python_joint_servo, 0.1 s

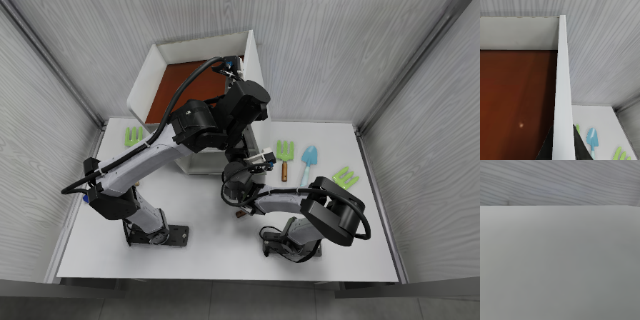R joints 62 77 25 52 67 75, 277 -35 228, 100 -8 0, -2 -25 -97, 13. L joints -63 87 109 -56 -49 -43, 277 -37 432, 92 -14 -36, -5 -97 26, 12. Camera -183 -45 904, 49 2 -87, 7 -100 2
right.servo_j([1.090, 1.343, 0.443, 0.906, 1.178, 1.309])
right.gripper.move(0.013)
left.servo_j([-1.105, 1.519, 1.902, -0.976, -0.847, -0.744])
left.gripper.move(0.012)

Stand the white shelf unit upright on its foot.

right.servo_j([1.044, 1.379, 0.348, 1.013, 1.001, 1.403])
right.gripper.move(0.000)
left.servo_j([-1.153, 1.629, 1.914, -1.040, -1.017, -0.821])
left.gripper.move(0.000)
